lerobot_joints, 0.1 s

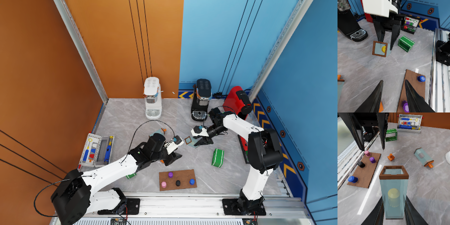R joints 16 108 79 -58 -52 -88, 299 -84 119, -20 76 -61, 97 26 0, 36. L joints -45 70 40 -6 17 9, 221 16 148, 33 -75 -58, -90 -43 4, 45. Camera -123 59 877, 64 1 -76, 1 -100 0
{"right_j1.pos": 15.7, "right_j2.pos": 108.4, "right_j3.pos": 78.8, "right_j4.pos": -58.4, "right_j5.pos": -52.3, "right_j6.pos": -88.4, "right_grip.pos": 38, "left_j1.pos": -45.0, "left_j2.pos": 70.0, "left_j3.pos": 39.5, "left_j4.pos": -5.7, "left_j5.pos": 17.3, "left_j6.pos": 9.4, "left_grip.pos": 47}

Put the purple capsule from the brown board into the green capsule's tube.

{"right_j1.pos": 15.7, "right_j2.pos": 108.4, "right_j3.pos": 78.8, "right_j4.pos": -58.4, "right_j5.pos": -52.3, "right_j6.pos": -88.3, "right_grip.pos": 0, "left_j1.pos": -53.8, "left_j2.pos": 67.6, "left_j3.pos": 40.8, "left_j4.pos": -20.5, "left_j5.pos": 1.8, "left_j6.pos": -3.3, "left_grip.pos": 48}
